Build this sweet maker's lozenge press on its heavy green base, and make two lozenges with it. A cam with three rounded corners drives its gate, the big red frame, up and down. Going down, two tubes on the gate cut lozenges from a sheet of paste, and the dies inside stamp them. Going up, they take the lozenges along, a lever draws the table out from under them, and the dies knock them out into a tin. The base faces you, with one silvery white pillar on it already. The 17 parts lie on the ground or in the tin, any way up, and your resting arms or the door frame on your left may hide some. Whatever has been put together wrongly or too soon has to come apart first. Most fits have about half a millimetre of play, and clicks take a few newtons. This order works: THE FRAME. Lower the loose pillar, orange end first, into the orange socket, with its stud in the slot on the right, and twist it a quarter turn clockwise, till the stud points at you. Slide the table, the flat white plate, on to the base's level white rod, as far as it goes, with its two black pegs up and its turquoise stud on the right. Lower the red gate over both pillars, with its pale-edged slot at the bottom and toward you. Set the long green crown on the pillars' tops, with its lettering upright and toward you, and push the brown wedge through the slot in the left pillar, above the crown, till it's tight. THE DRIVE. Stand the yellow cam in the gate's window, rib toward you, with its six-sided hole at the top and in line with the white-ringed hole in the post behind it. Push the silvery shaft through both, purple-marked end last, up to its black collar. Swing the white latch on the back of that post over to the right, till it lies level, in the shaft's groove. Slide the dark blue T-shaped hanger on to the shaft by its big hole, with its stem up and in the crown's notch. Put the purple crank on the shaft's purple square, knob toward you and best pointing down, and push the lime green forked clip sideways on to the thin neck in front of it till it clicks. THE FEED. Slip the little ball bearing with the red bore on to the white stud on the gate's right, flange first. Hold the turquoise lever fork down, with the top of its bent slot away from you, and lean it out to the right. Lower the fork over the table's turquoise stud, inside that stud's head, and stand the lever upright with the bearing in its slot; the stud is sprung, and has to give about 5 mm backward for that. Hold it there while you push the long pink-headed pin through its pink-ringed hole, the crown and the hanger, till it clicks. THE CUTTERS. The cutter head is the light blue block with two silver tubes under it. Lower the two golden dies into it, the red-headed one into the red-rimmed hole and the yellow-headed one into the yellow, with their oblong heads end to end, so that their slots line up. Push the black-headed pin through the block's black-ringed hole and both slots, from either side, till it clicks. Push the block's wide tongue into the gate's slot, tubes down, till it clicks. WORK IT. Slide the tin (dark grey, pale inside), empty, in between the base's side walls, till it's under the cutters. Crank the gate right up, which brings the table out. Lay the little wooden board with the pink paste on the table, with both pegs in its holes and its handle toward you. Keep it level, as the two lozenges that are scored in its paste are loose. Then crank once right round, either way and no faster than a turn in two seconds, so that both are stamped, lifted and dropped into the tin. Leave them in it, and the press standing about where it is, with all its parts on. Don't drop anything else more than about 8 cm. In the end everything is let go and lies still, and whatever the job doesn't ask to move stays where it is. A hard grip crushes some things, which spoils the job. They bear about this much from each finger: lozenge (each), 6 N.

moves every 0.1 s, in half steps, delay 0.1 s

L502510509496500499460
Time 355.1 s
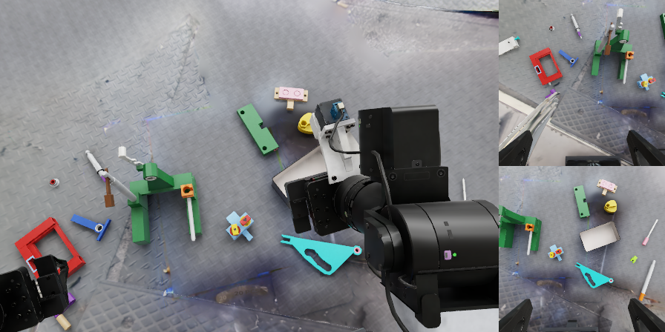C568 R528616290486588545596501527095 L427618259487590542596500528095

L505518518492502498460
L504530528488502499464
L507536533486502498484
L507542540486500498492
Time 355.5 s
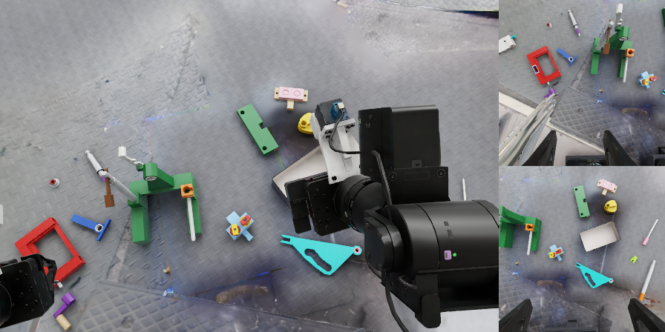C568 R528616290486588545596501527095 L428621262489592538597501526044

L506546543484500498500
L509556550480500496500
L511562557476500495500
L509552550480500498500
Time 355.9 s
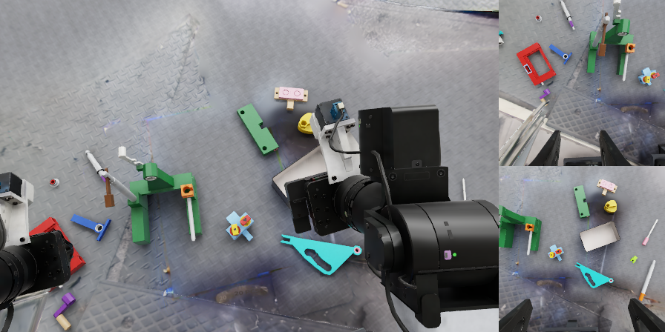C568 R528616290486588545596501527095 L430629269492595529597501523040

L510548553480500498500
L510546551480500498500
L512548551478502498500
L510542532480500498500
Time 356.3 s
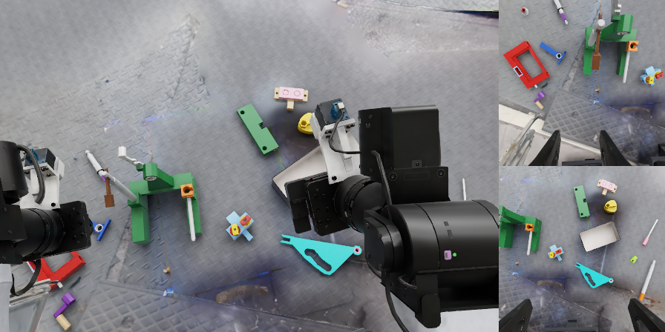C568 R528616290486588545596501527095 L432638280494598519598502520040

L509536521482500499500
L508526515484498498500
L508524517484500498500
L509526511484500498500
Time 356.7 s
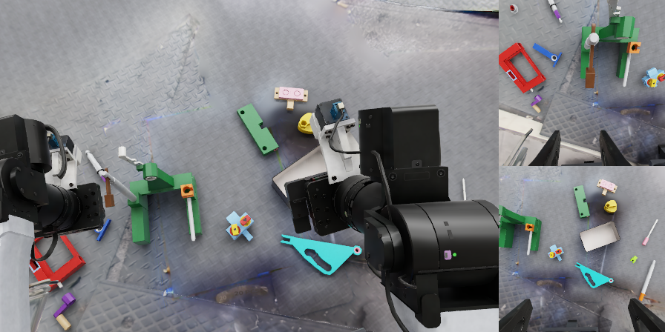C568 R528616290486588545596501527095 L433644286495599513598502519040

L509526505484500498500
L509520498484498498500
L506516500486498498500
L507516498486498498500
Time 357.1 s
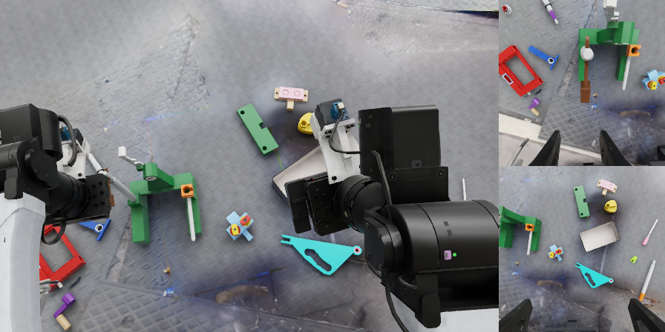C568 R528616290486588545596501527095 L433647290496599510598502518040

L507518496486500498500
L507518496485500500500
L506514493488500499500
L505508489488498499500
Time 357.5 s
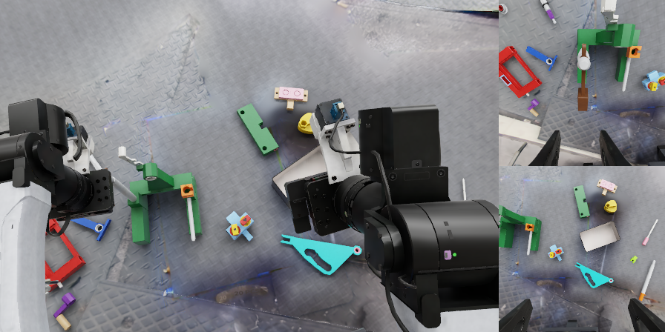C568 R528616290486588545596501527095 L434649292497600507599502517040

L504506487490498499500
L504504487490498499500
L504506485490498499500
L504506485490498499500
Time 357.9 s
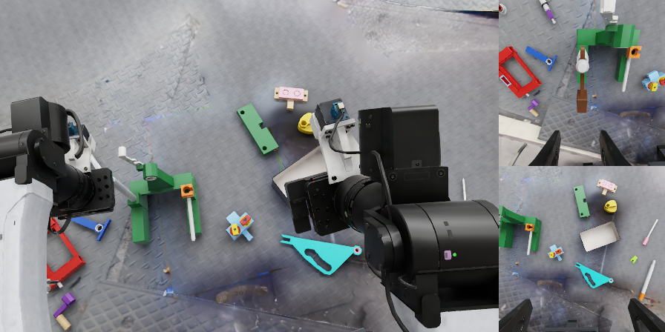C568 R528616290486588545596501527095 L434649292497600507599502517040

L504506487492498500500
L502504492494500500500
L501502496
hold
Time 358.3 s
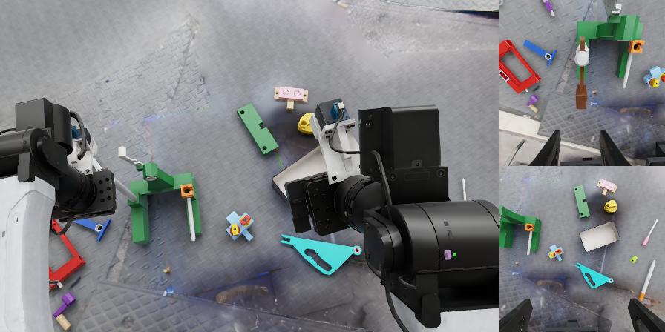C568 R528616290486588545596501527095 L434650290497600503598502517040

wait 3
L498510506
L498522514501500504500
L496532520500500506500
L496538522500502506500
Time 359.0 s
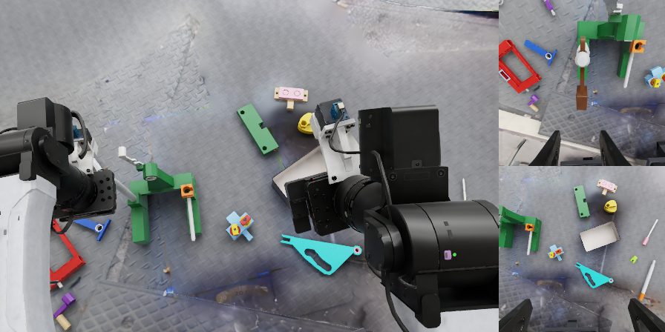C568 R528616290486588545596501527095 L434651291496600503598504517040

L496534515
L494530515
L494524515
L496524513
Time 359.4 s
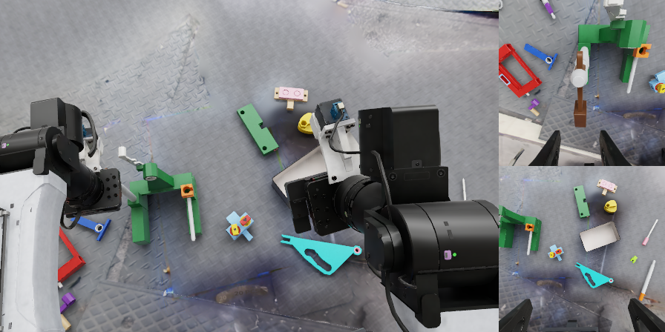C568 R528616290486588545596501527095 L434654293494600502598505517040

L496526513
L497526512
L497528512
L497524510
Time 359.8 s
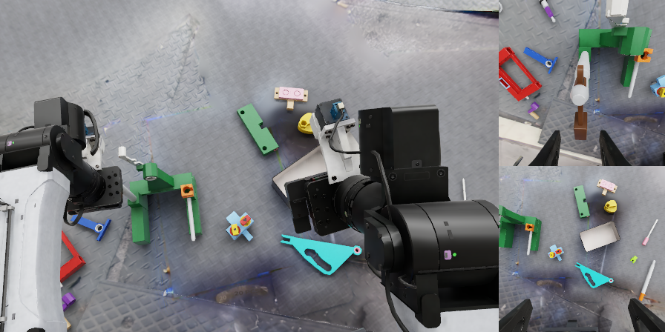C568 R528616290486588545596501527095 L434657295494600503598506517040

L498518506
L499514504
L499512502
L499510502
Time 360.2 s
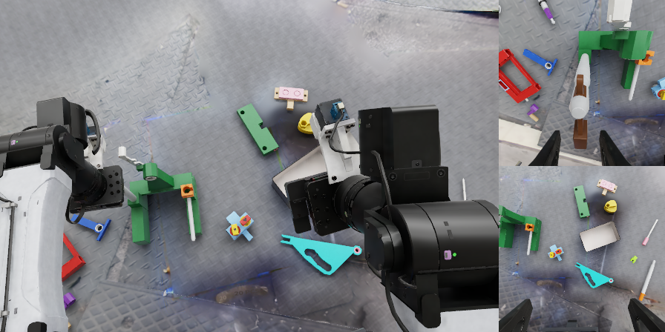C568 R528616290486588545596501527095 L433658296494600503598506517040

L500510500
L500510500
L500508500
hold
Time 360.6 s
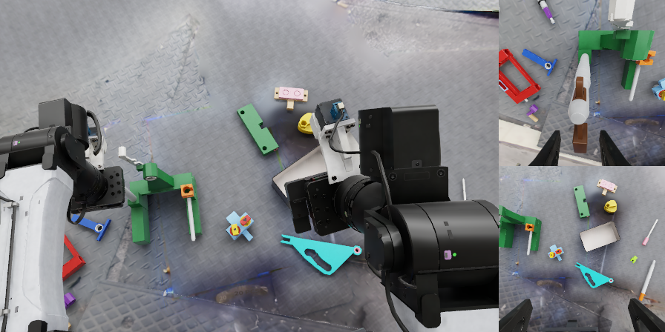C568 R528616290487588545596501527095 L433659296494600502598506517040

hold
hold
hold
L501500498499500502460
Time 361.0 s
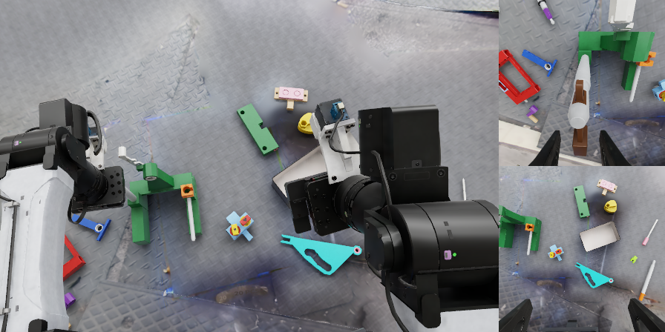C568 R528616290487588545596501527095 L433659296494600503598506517040

L501500498499500502460
L501498498500500500484
L500500500500500500489
L500500500500500500489
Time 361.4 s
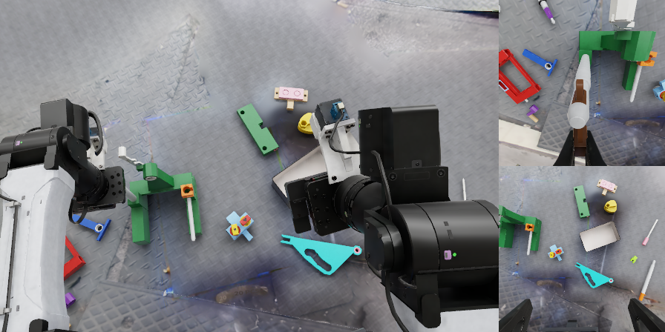C568 R528616290487588545596501527095 L433659296493600502598506517011

L500500500500500500489
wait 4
L500500492
L502502484
L502504478
L504504470
L506506458
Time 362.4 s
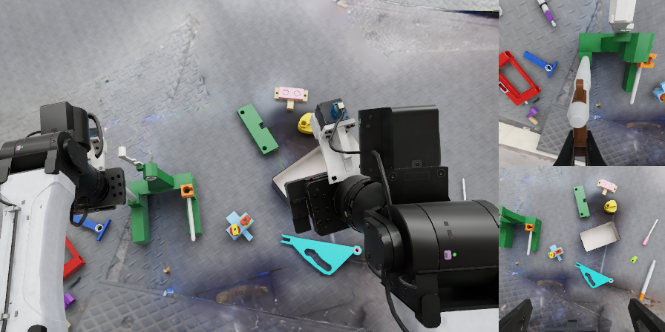C568 R528616290487588545596501527095 L433660296492600506598507517012

L509508448492500498490
L510510436488500497490
L511512424484500498490
L483512422474498495490
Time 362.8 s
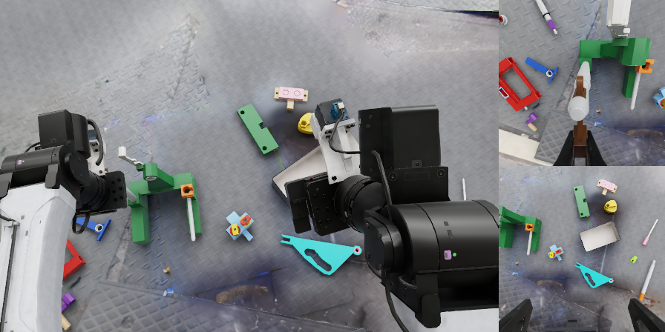C568 R528616290487588545596501527095 L433660296491599513598507517012

L452512420465498492490
L458512420463498491490
L433522414459494492490
L407534411455488498490
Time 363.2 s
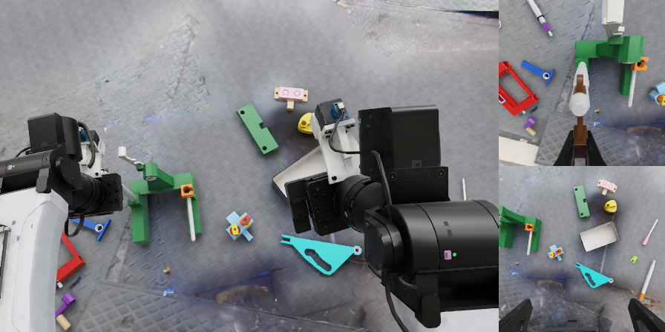C568 R528616290487588545596501527095 L433660295497599514599501513011

L388540418454484499490
L380568416451478505490
L386570418452480513490
L400570421455482518490
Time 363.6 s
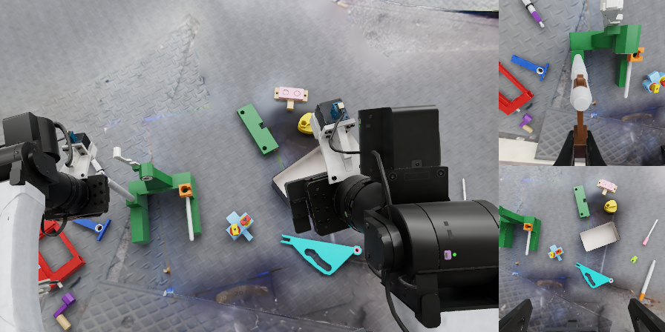C568 R528616290487588545596501527095 L429659293508599509599491511011

L403596418451478517490
L405596419451478519490
L405594419451478519490
L405590423453478520490
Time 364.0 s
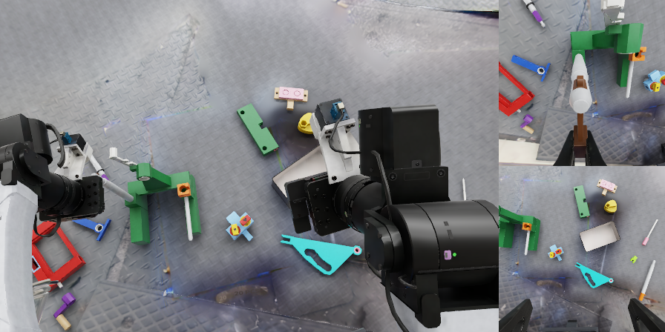C568 R528616290487588545596501527095 L429660293509599509599490511011

L408590422452478522490
L408588422452478522490
L408586422452478522490
L408584422452478522490
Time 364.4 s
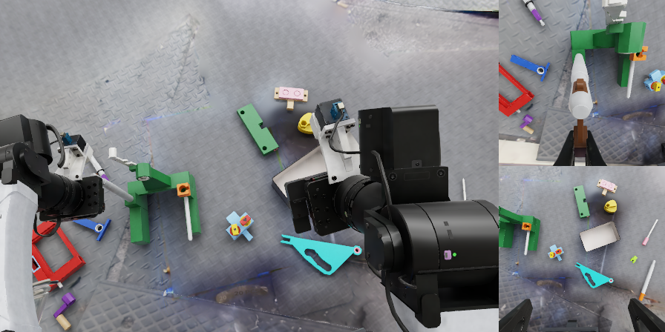C568 R528616290487588545596501527095 L428661293510599509599489510011

L409586420452478522490
L409586420452478522490
L409584420452478522490
L409584420452478522490
L409584420452478522490
L409584420452478522490
L500500500500500500490
hold
L490504497
L467506491498498508490
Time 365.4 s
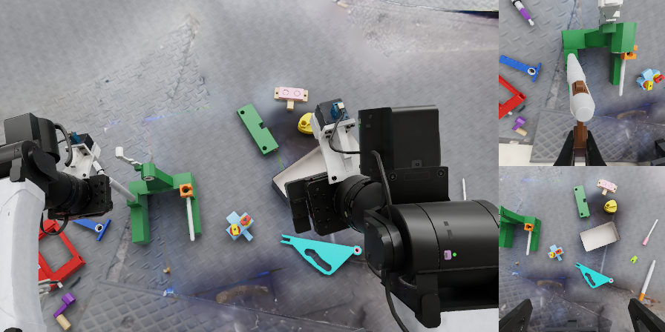C568 R528616290487588545596501527095 L433661294513599508598486510011

L457502490494494521490
L458500494491492533490
L457498496487488544490
L457494498486486550490
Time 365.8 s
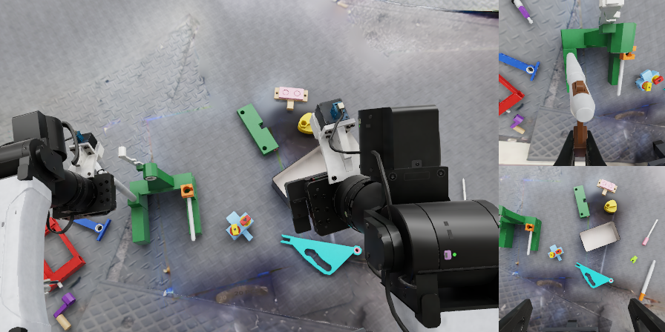C568 R528616290487588545596501527095 L434661294510599507599490512011

L458496501488488540490
L460496501494488527490
L463498500497488518490
L463498500498490516490
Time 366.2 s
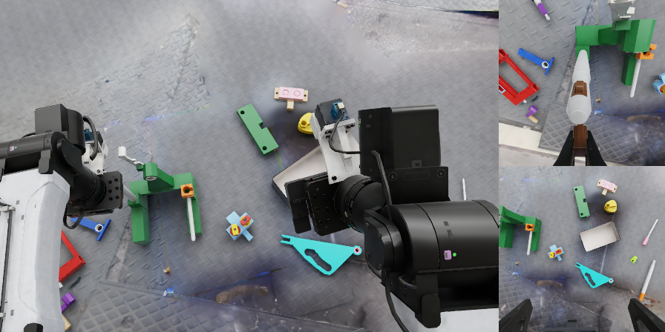C568 R528616290487588545596501527095 L433660294496600502599503513011

L463498500498490516490
L462498502498492516490
L463498500500492515490
L463498500500492515490
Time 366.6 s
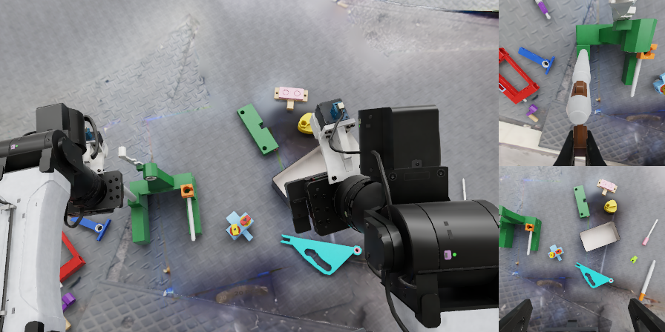C568 R528616290487588545596501527095 L433660294496600501599504513012

L465498500500492515490
L465498500500492515490
L465500500500492515490
L465500500500492515490
L465500500500492515490
L465500500500494515490
L465500500500494515490
L465500500500492515490
L465500500500492515490
L456506494498492514490
L446514487498492514490
L435526479494490513490
L427538473492490512490
L418552466490488512490
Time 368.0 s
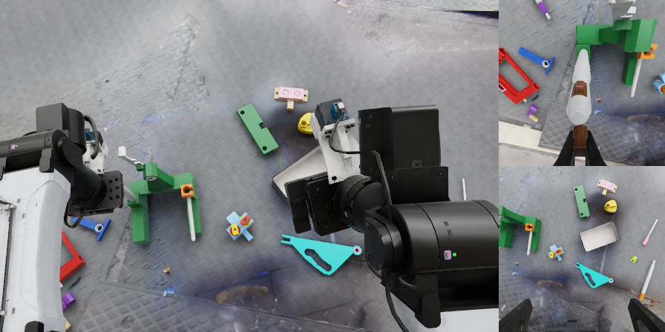C568 R528616290487588545596501527095 L433660294496600502599503513011

L410566458486486513490
L400586449480482513490
L392604440473480513490
L399602440470480516490
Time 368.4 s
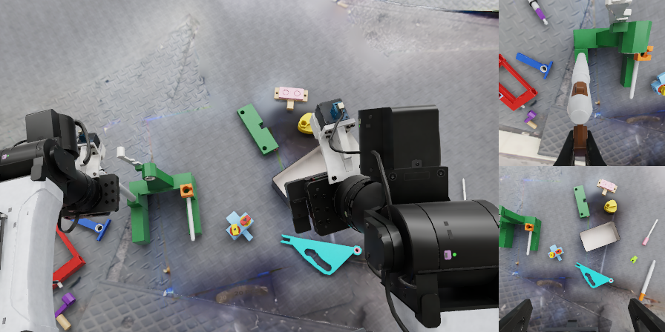C568 R528616290487588545596501527095 L432661294500600507599499512011

L408594445470482518490
L411618433463484519490
L415616434462486518490
L417614435462486518490
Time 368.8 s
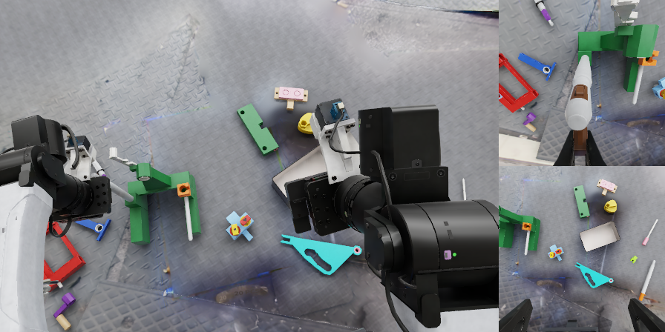C568 R528616290487588545596501527095 L429662294501600509599498515011

L419606435462486518490
L421606436459486520490
L421606436459488520490
L421606436459488520490
L421606436461488520490
L421606436461488520490
L421606436459488520490
L421606436459488520490
L421606436459488520490
L421606436459488520490
L421606436459488520490
L500500500500500500490
hold
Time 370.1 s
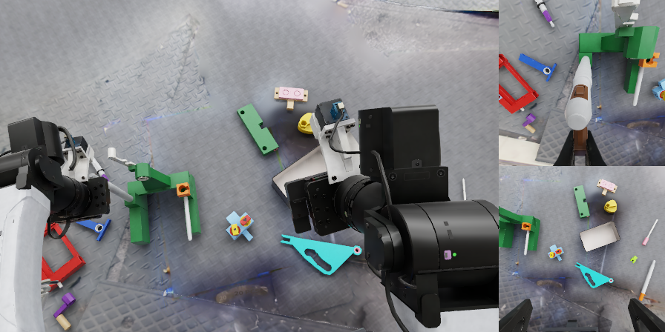C568 R528616290487588545596501527095 L428662294502599510599497515011

L498504499
L478506496495492503490
L460506493496488505490
L460508493498488506490
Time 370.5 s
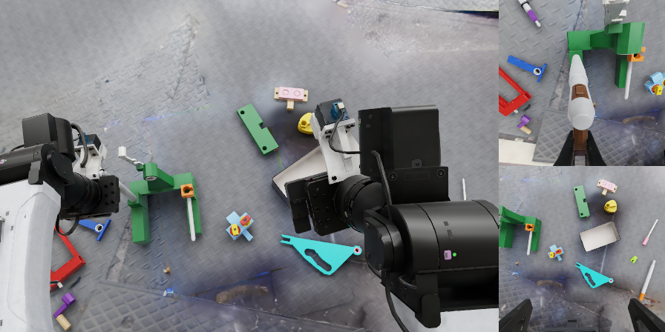C568 R528616290487588545596501527095 L433662294505600508599494511011

L460508495498488506490
L460508495498488506490
L460506493494486507490
L461504491490486507490
L461502491485486508490
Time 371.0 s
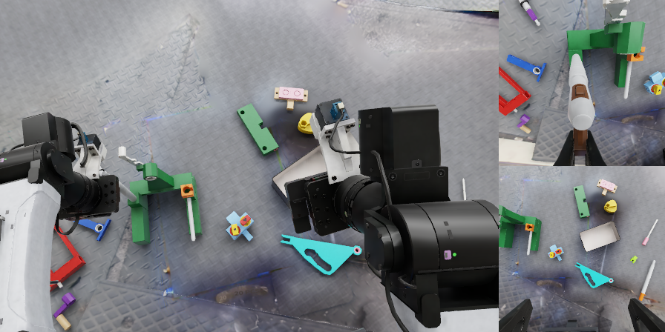C568 R528616290487588545596501527095 L433662294505600507599494511011

L461502491485486510490
L461502491484486512490
L461502491484484514490
L461500491481484515490
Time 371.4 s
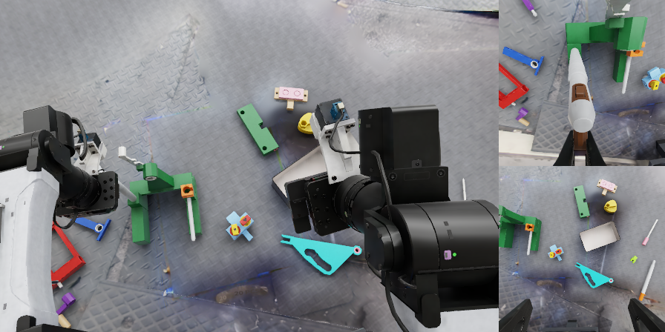C568 R528616290487588545596501527095 L434661294507600500599493513011

L462500489480486517490
L462500489482486518490
L462500489482486518490
L462502489487488517490
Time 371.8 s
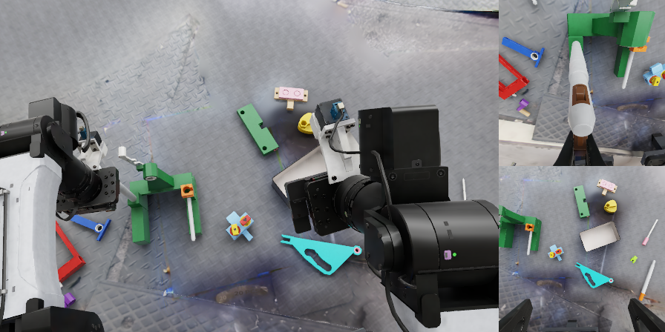C568 R528616290487588545596501527095 L434660293506600492599495516011

L462504489491488516490
L461506491494488515490
L461506491494490515490
L461506491496490515490
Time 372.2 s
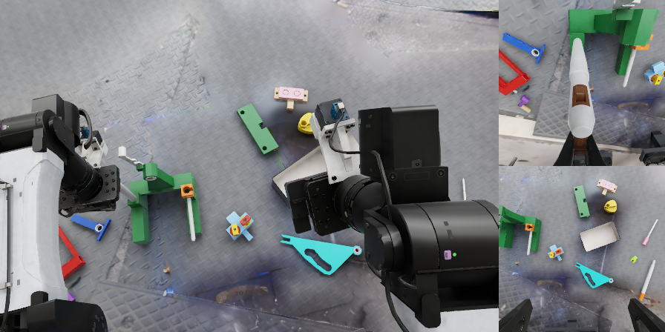C568 R528616290487588545596501527095 L434660293506599490599496516011

L461506491496490515490
L461506491496490515490
L461506491496490515490
L461506491496490515490
L461506491496490515490
L461506491496490515490
L461506491496490515490
L461506491496490513490
L460504493494490515490
L459500492494490515490
L459500492494490515490
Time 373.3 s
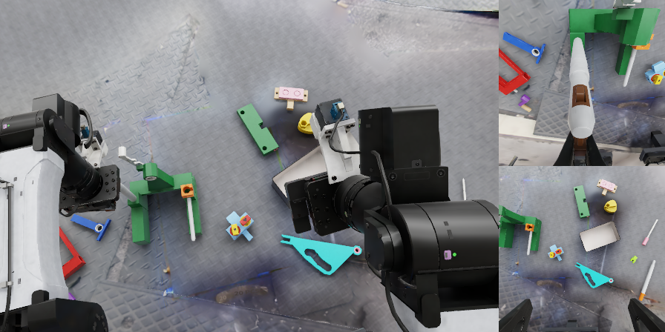C568 R528616290487588545596501527095 L434660293505599489599496516011

L459502492496490515490
L459502492496490515490
L459502492496490515490
L458502494498490516490
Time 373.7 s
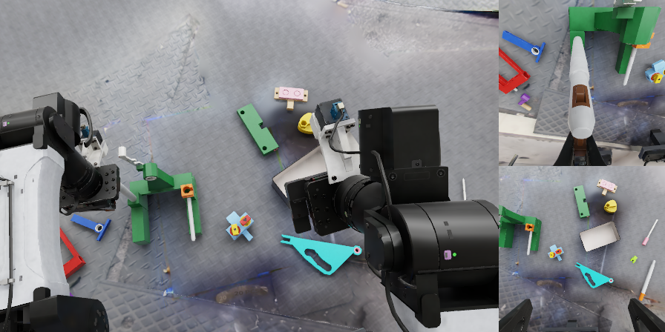C568 R528616290487588545596501527095 L434659293506599488599496517011

L458502494498490516490
L458502494498490516490
L459502492498490516490
L459502492498490516490
L459502492498490516490
L459502492498490516490
L459502492498490516490
L459502492498490516490
L500500500500500500490
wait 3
L497500503502500501508
L497500503
hold
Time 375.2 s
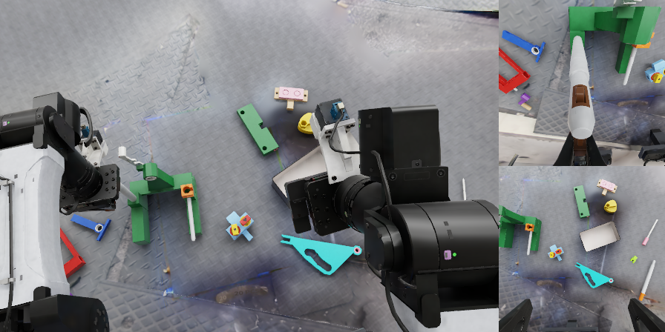C568 R528616290487588545596501527095 L434659293506599487599496516012

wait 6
L499500498
L499500496
L500502494
L500502492
L501502490
L501500488
L502500486
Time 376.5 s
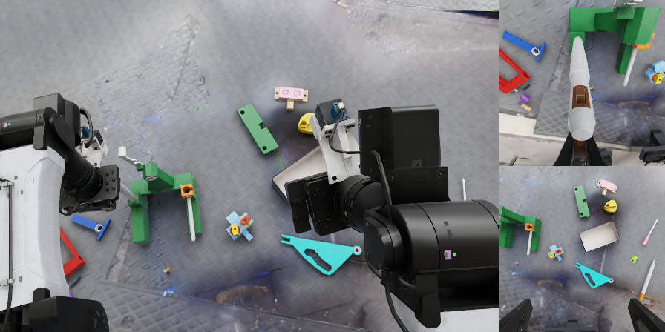C568 R528616290487588545596501527095 L434660293505599488599497516012

L501500484
L501500484
L502500484
L502500484
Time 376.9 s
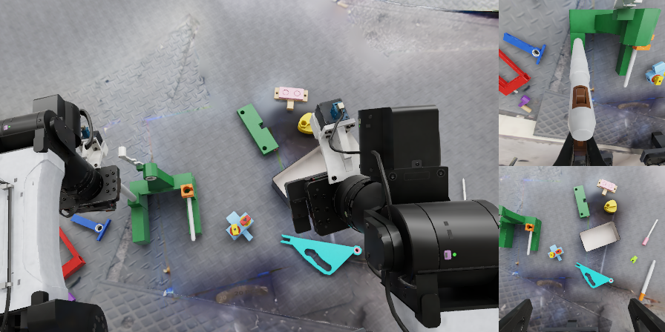C568 R528616290487588545596501527095 L434660293505599490599497516012

L502500484
L501498484
L501498484
L502498484
